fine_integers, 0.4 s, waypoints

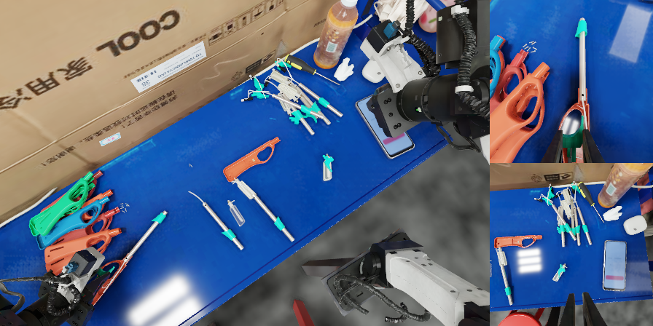R 255 -313 241, 46 0 -89, 0 -100 0, 8. L 272 247 44, 26 -59 -76, -91 -41 0, 19. Camera 145 0 742, 25 -15 -96, -51 -86 1
25465,-31337,24086,-30513,-40,-7456,827,27235,24719,4405,22143,-14382,8098,1933

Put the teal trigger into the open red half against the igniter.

25463,-31334,24094,-30513,-42,-7459,916,26774,25284,3692,22213,-14471,8165,1528
